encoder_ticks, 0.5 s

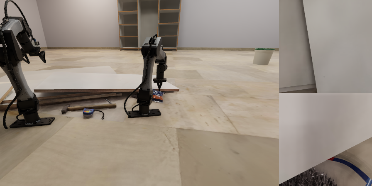R joints -32 106 75 -62 1 -13, 272 -482 52, -5 1 -100, -32 -95 0, 0. L joints 13 77 97 -85 6 11, 272 354 295, 45 0 -89, 1 -100 1, 93. Camera -738 -174 430, 92 -14 -36, -15 -99 -1
1687,3251,2902,1342,2059,1896,0,2199,2923,3157,1087,2118,2170,93

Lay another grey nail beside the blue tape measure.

1678,3232,3058,1157,2055,1882,0,2199,2923,3157,1087,2118,2170,93
